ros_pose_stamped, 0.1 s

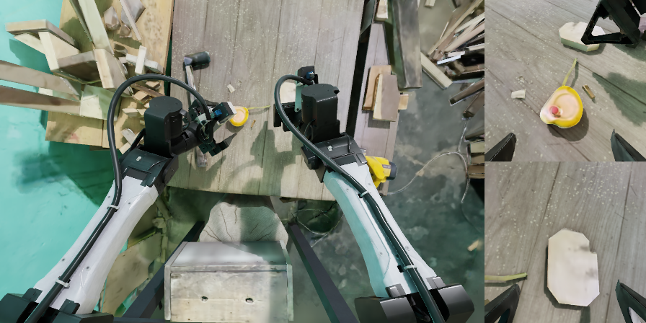R 624 -148 -76, 57 12 -81, 14 -99 -5, 91. L 575 42 -42, 40 -61 -69, -86 -51 -5, 87. Camera 492 -31 500, -5 4 -100, 0 -100 -4
right_pose: {position: {x: 0.6241, y: -0.1481, z: -0.0761}, orientation: {x: -0.949, y: -0.058, z: -0.305, w: 0.045}}
right_gripper: {position: 0.0907}
left_pose: {position: {x: 0.5750, y: 0.0421, z: -0.0424}, orientation: {x: 0.792, y: -0.464, z: 0.355, w: 0.175}}
left_gripper: {position: 0.0871}

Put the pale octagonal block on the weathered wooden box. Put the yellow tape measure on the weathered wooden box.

right_pose: {position: {x: 0.6312, y: -0.1530, z: -0.0782}, orientation: {x: -0.948, y: -0.059, z: -0.309, w: 0.050}}
right_gripper: {position: 0.0918}
left_pose: {position: {x: 0.5777, y: 0.0286, z: -0.0523}, orientation: {x: 0.782, y: -0.480, z: 0.350, w: 0.187}}
